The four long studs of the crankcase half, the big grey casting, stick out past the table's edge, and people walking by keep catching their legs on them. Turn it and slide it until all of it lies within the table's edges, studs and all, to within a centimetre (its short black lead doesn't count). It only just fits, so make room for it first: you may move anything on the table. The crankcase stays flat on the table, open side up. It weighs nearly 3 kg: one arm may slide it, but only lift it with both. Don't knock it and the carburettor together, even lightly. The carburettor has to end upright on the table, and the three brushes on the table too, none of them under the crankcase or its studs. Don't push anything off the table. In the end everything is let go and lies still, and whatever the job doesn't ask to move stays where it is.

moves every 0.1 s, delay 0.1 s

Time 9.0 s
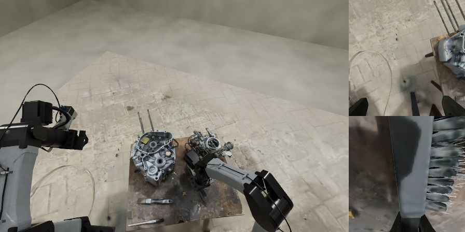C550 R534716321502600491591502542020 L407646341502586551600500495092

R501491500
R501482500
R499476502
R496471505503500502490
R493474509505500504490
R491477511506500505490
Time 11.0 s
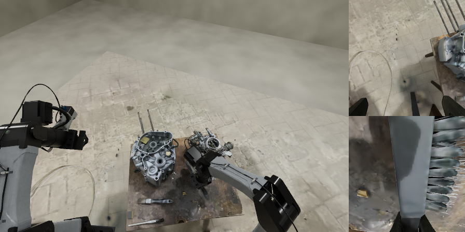C550 R534707320501600493587503549020 L407646341502586551600500495092

R508507466498458498490
R508507465499455498490
R508506466499453498490
R508506467499452499490
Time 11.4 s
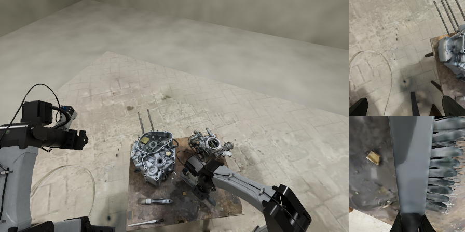C550 R535707309504600493562503578020 L407646341502586551600500495092

R509507468499452498490
R509508469499454498490
R508508471499457498490
R508511476499464498490
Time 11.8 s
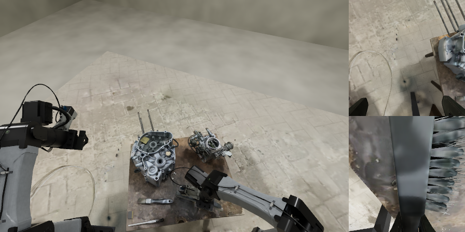C550 R537706299506600496521503598020 L407646341502586551600500495092

R507514480499470498490
R507521486499478498490
R507525489499485497490
R507526492498491497490
